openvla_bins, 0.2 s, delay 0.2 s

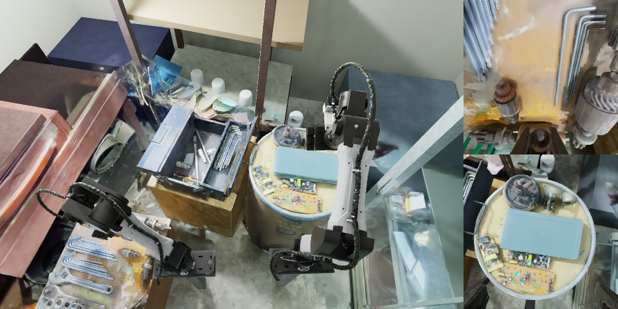R 279 -41 823, 2 4 100, 100 -1 -2, 93. L -439 301 1053, 19 57 80, 22 -82 54, 19. Camera 1135, -1 -53 -85

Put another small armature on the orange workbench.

128 128 128 128 128 128 255 128 134 136 128 128 128 18
